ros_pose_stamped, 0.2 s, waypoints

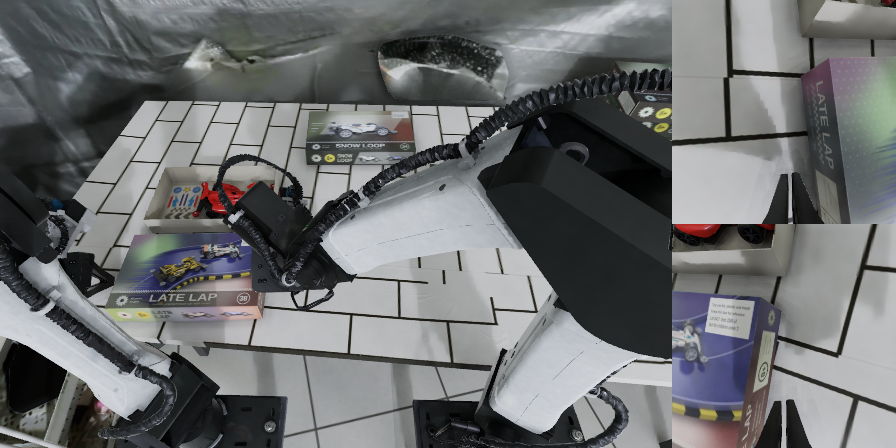R 217 113 36, 44 34 -83, 20 -94 -28, 4. L 201 394 24, 45 -27 -85, -8 -96 26, 3. Camera -107 3 549, 63 3 -77, 3 -100 -2
right_pose: {position: {x: 0.2168, y: 0.1130, z: 0.0356}, orientation: {x: -0.955, y: -0.064, z: -0.239, w: 0.161}}
right_gripper: {position: 0.0040}
left_pose: {position: {x: 0.2011, y: 0.3937, z: 0.0237}, orientation: {x: 0.962, y: -0.010, z: 0.236, w: 0.139}}
left_gripper: {position: 0.0035}

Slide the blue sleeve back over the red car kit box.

right_pose: {position: {x: 0.2173, y: 0.1108, z: 0.0301}, orientation: {x: -0.956, y: -0.057, z: -0.246, w: 0.148}}
right_gripper: {position: 0.0025}
left_pose: {position: {x: 0.2056, y: 0.3905, z: 0.0296}, orientation: {x: 0.956, y: -0.018, z: 0.253, w: 0.146}}
